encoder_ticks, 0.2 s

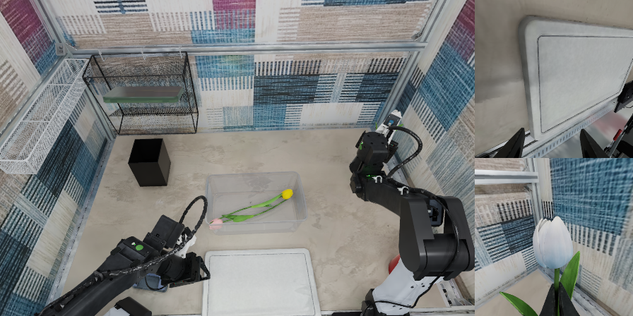R joints -1 97 54 42 40 5, 476 -422 252, 75 -66 -3, -66 -75 -5, 3. L joints -30 53 30 -49 27 -34, 116 147 78, -2 -53 -85, 1 -85 53, 53. Camera -117 30 872, 63 0 -77, -2 -100 -2
2032,3147,2662,2523,2501,2101,3,1703,2656,2387,1496,2356,1656,53

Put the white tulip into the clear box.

2030,3111,2715,2441,2499,2095,0,1703,2656,2387,1496,2356,1656,53
